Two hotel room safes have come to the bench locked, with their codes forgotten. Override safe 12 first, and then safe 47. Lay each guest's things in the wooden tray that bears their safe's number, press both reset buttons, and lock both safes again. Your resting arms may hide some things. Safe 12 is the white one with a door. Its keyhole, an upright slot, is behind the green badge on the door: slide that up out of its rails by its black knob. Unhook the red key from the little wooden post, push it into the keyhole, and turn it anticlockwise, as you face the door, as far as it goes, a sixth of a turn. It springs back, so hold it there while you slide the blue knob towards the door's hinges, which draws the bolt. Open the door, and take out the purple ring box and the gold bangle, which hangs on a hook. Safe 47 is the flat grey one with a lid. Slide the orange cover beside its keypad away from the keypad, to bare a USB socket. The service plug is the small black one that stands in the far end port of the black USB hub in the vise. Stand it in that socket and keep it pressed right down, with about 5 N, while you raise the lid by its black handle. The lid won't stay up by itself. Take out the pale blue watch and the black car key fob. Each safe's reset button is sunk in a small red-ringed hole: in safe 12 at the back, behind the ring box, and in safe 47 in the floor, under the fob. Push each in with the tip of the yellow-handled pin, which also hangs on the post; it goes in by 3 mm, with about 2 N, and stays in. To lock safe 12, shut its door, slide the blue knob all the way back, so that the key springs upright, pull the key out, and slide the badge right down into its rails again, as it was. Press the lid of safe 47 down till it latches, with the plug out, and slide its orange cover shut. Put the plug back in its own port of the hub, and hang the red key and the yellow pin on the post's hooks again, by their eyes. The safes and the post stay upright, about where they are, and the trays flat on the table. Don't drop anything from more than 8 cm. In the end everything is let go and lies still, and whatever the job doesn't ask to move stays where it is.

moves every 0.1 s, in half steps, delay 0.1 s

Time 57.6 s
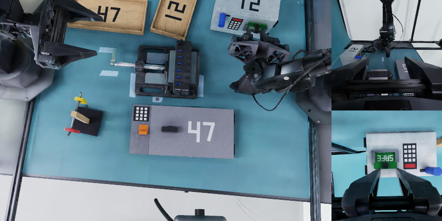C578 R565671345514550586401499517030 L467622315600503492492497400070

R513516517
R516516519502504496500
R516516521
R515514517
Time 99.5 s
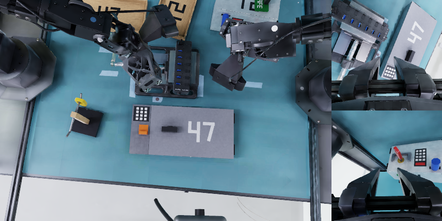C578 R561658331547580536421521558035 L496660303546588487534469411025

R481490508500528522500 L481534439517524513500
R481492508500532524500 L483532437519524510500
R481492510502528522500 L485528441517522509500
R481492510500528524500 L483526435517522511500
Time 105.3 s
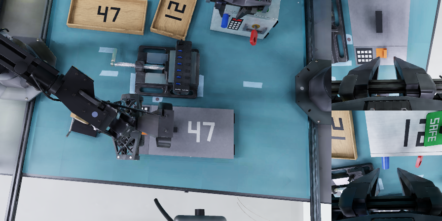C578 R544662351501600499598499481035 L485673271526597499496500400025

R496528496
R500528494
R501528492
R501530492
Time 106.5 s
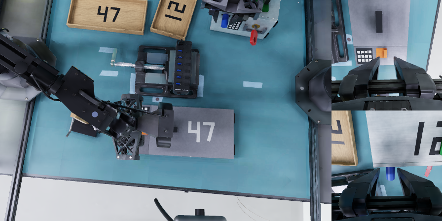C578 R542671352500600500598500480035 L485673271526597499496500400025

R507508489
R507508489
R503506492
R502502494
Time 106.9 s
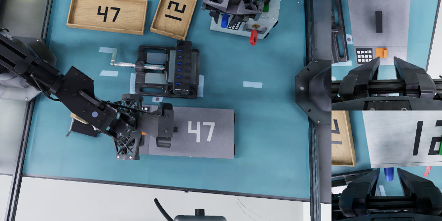C578 R543672351501600499598499480035 L485673271526597499496500400025

hold
hold
hold
hold
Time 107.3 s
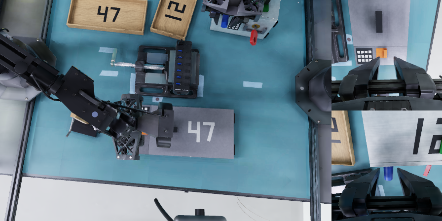C578 R543672351501600499598498480035 L485673271526597499496500400025

hold
R498498500502498502475
R498498500502498502475
R500498502502500502487
R500498500500500500494
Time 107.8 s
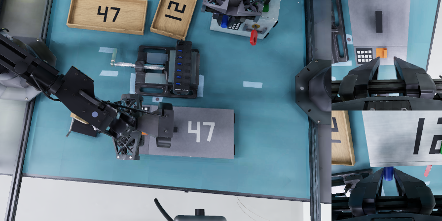C578 R543672351501600500598499481017 L485673271526597499496500400025

R500498500500500500494
R500496502500500500494
hold
R498496502
R508498499
R516496499
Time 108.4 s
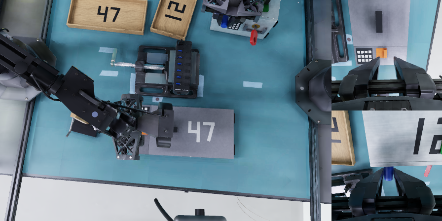C578 R543672351501600500598499481017 L485673271526597499496500400025

R516498499
R510498499
R507498491500492502490
R507496483500486502490
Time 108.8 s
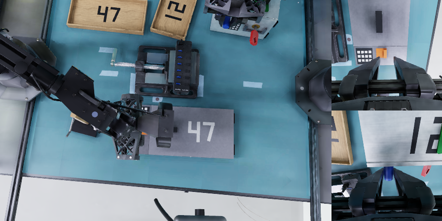C578 R545672350501600500598499482017 L485673271526597499496500400025

R507498467500472500490
R507496457500464500490
R512498449500458500490
R514496451500458500490
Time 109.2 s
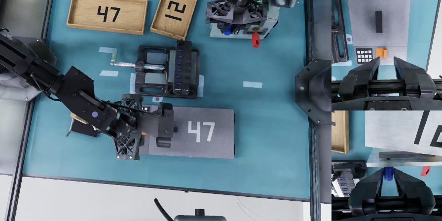C578 R545672344501600500600499500017 L485673271526597499496500400025

R520498452500458500490
R522498452500458500490
R526498454500456500490
R528498456500458502490
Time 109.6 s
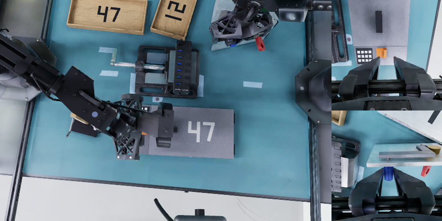C578 R549672335501600500596499527017 L485673271526597499496500400025

R533498457500458500490
R533496461500458502490
R535496463500458502490
R537496465500458502490
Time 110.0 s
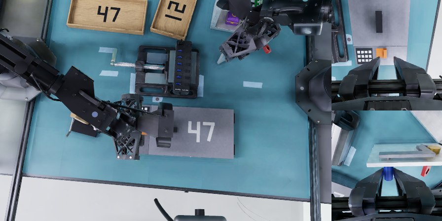C578 R554672326501600500585499553017 L485673271526597499496500400025

R542498469500460500490
R542496470500460500490
R544496474500458502490
R546498476500458502490
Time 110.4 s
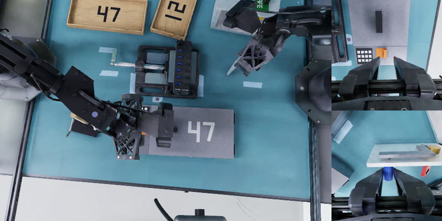C578 R562672320501600500568499573017 L485673271526597499496500400025

R549498480500458500490
R549498482500460500490
R549498488500460500490
R551500490500460500490
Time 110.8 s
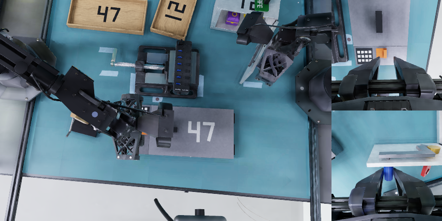C578 R571672317500600500545500589017 L485673271526597499496500400025

R552500494500460500490
R552500496500458500490
R548502500500462500490
R543502505498468498490
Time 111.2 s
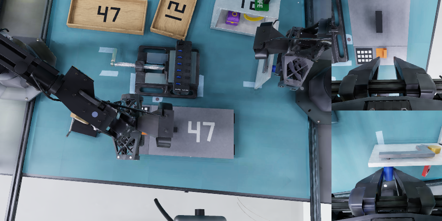C578 R581671315500600501519499598017 L485673271526597499496500400025

R533502505498474498490
R525502508500480498490
R521504506500484498490
R517502507500486498490
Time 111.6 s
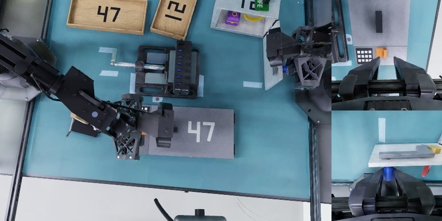C578 R587671315499600501502499600017 L485673271526597499496500400025

R517502507498488498490
R513502507498490498490
R510500505498492498490
R510502505500490498490
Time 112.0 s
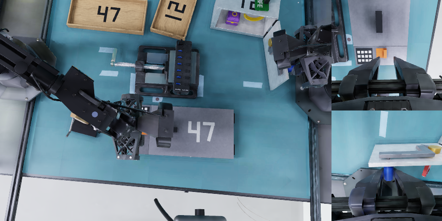C578 R590671316499600501493499600017 L485673271526597499496500400025

R508502505500492498490
R504502504
hold
R498502502
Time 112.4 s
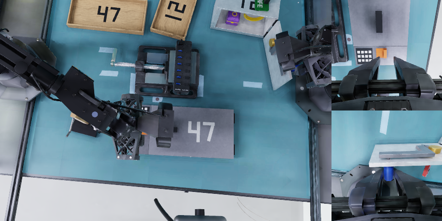C578 R592671316499600501489499599017 L485673271526597499496500400025

R498502504
R498502502
R498502502
R496500502
R496500502
hold
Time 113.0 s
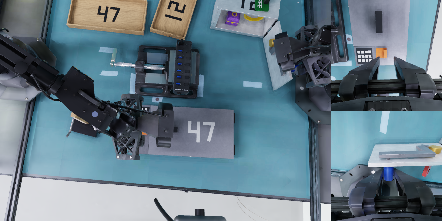C578 R592672317500600500488500599017 L485673271526597499496500400025

R496496502
R496496502
hold
hold
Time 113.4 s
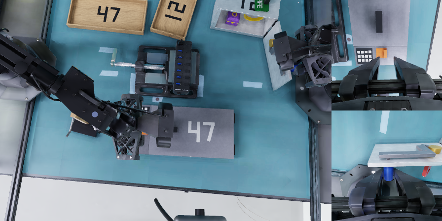C578 R592672317501600500489500599017 L485673271526597499496500400025

hold
R498498500500500502519
R498498500500500502519
R500500500500500500513
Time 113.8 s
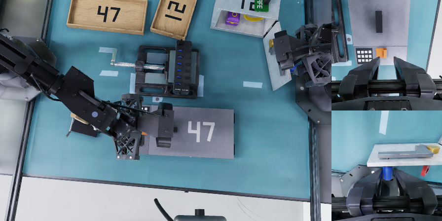C578 R591671317499600501489499599027 L485673271526597499496500400025

R506506496
R506506496
R506506496
R506506496
R504504496
R504504496
R504478498
R504454496
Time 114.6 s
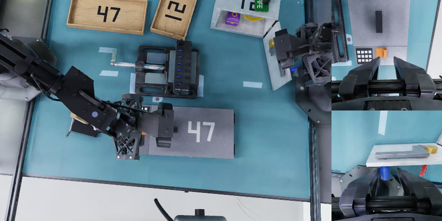C578 R591671317500600501490499599034 L485673271526597499496500400025

R486432503504506506500
R473424508511514511500
R463444515517524517518
R455466518520528520518
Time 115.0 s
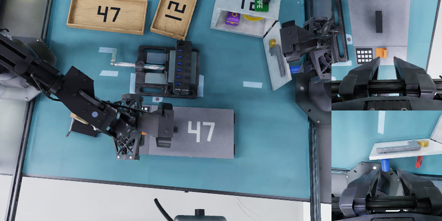C578 R590662317498600504497496600038 L485673271526597499496500400025

R451482520522530524510
R448484522524530526500
R450486522524530524500
R452488522524530522500
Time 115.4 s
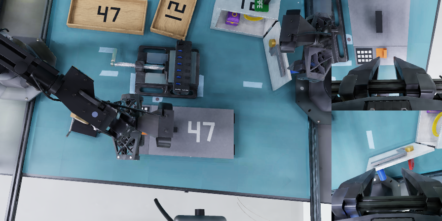C578 R583659320488598517520485597052 L485673271526597499496500400025

R451488520524530522500
R452488522526530522500
R450486522526528522500
R450486522526528522500
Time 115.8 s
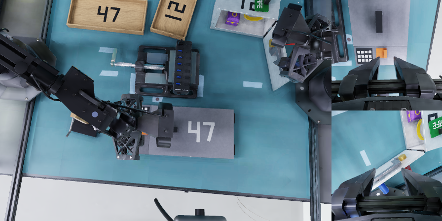C578 R576659323483593533543476587052 L485673271526597499496500400025

R450486522526530524500
R450484522526528524500
R452486524526528524500
R454488524524530524500
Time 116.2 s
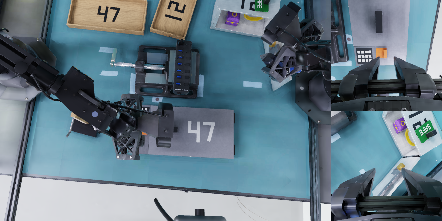C578 R569659327481585550563471572052 L485673271526597499496500400025

R456492526524530524500
R458494526526530522500
R462498527526530522500
R464502529526528522500
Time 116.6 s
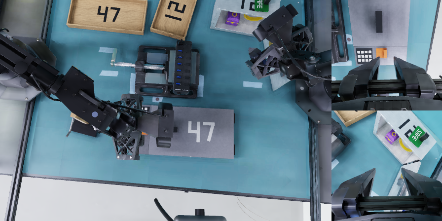C578 R563661331484575564581472552052 L485673271526597499496500400025

R468506531526530522500
R470508531526530522500
R472510530526530522500
R476512530526530522500
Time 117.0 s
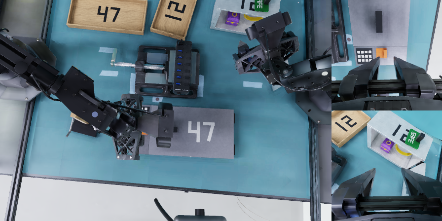C578 R559665335491564577593477530052 L485673271526597499496500400025

R477512532526532522500
R477512534526532522500
R479514536526532522500
R479516538526534522500
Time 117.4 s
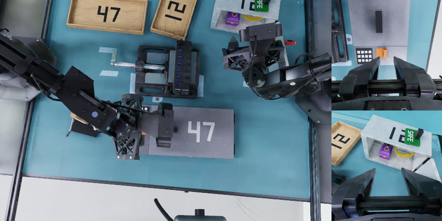C578 R556670340501552586599486507052 L485673271526597499496500400025

R481520538520526518500
R485518535515518513500
R488514531511512509500
R488508527509510509500
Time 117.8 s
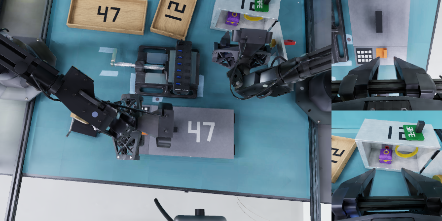C578 R554676345510544589599495491052 L485673271526597499496500400025

R490500521509506507500
R493498517506504505500
R493496515504502506500
R493498517
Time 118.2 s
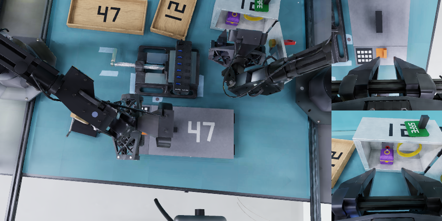C578 R553679347513541590599497487052 L485673271526597499496500400025

R493498517
R493500517
R493496515
R493490511
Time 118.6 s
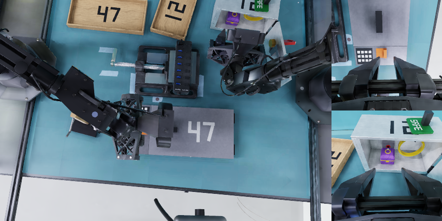C578 R552682349513541590599497487052 L485673271526597499496500400025

R495488508
R495486508
R497486508
R497486508
R496486504
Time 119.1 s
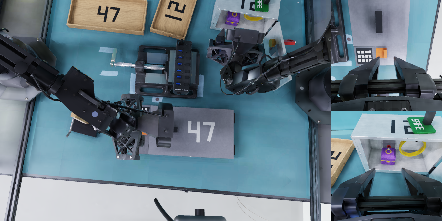C578 R552682350513541590599497487052 L485673271526597499496500400025

R496486502
R496490502
R498494502
hold
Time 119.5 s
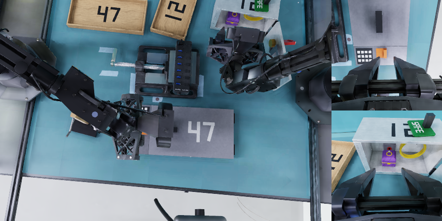C578 R552681350512540591599499487052 L485673271526597499496500400025

hold
hold
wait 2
R503512514500496498500
R508524527500494498500
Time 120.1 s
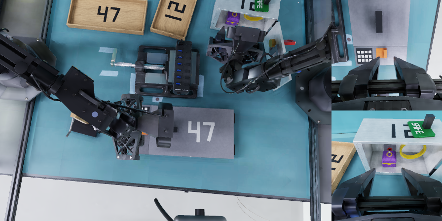C578 R551680350512540591599499487052 L485673271526597499496500400025

R513536537500492498500
R519540537500492496500
R516534527500494494500
R514528521498496494500
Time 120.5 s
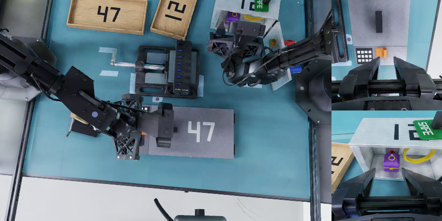C578 R552684356507540591600502491052 L485673271526597499496500400025

R511524517498498494500
R513520511500498494500
R513520511500500494500
R513520511500500494500
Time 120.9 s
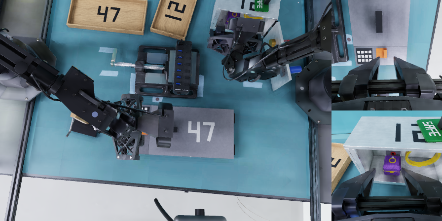C578 R552685360506540591600502493052 L485673271526597499496500400025

R513520511
R513518513
R513518513
R513520513498500494500
